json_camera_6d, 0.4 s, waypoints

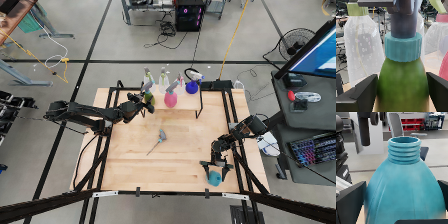R 267 374 746, -12 96 -27, -99 -11 5, 74. L -119 -102 800, 52 -70 49, 85 48 -21, 48. Camera 928, 0 -42 -91
{"right": {"position": [0.267, 0.374, 0.746], "rotation": [-0.023, -0.275, -0.961, -0.993, -0.106, 0.054], "gripper": 0.074}, "left": {"position": [-0.119, -0.102, 0.800], "rotation": [0.088, -0.529, -0.844, 0.849, 0.483, -0.214], "gripper": 0.048}}

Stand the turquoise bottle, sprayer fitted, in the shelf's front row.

{"right": {"position": [0.268, 0.374, 0.746], "rotation": [-0.027, -0.270, -0.962, -0.993, -0.105, 0.057], "gripper": 0.033}, "left": {"position": [-0.119, -0.102, 0.801], "rotation": [0.088, -0.529, -0.844, 0.849, 0.483, -0.214], "gripper": 0.061}}
